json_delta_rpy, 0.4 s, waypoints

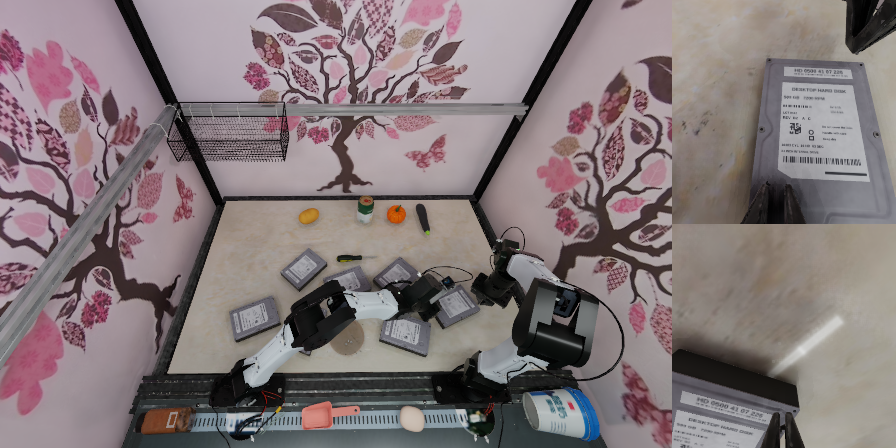R 235 -406 51, 0 -3 -100, -69 -72 2, 5. L 244 -261 38, 31 -69 -65, -91 -41 0, 12. Camera -128 65 880, 64 -1 -77, -1 -100 0

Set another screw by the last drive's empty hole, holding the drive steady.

{"right": {"position": {"x": -6.8, "y": -0.5, "z": -10.9}, "rotation": {"roll": -0.7, "pitch": 1.7, "yaw": 0.0}, "grip": 0.00}, "left": {"position": {"x": -2.4, "y": 4.9, "z": -16.6}, "rotation": {"roll": 1.5, "pitch": 1.0, "yaw": 0.0}}}
